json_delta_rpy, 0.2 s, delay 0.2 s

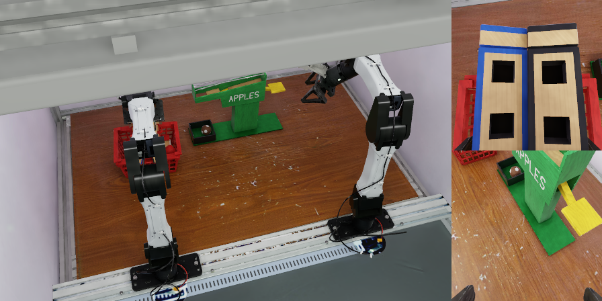R 380 -246 255, 37 60 -71, 86 -51 1, 89. L 446 280 209, 61 -4 -79, -10 -100 -3, 75. Camera -598 311 1164, 65 -19 -74, -27 -96 1

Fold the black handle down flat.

{"right": {"grip": 1.00}, "left": {"position": {"x": 7.9, "y": 0.3, "z": 20.4}, "rotation": {"roll": 0.2, "pitch": -4.5, "yaw": 0.3}, "grip": 1.00}}
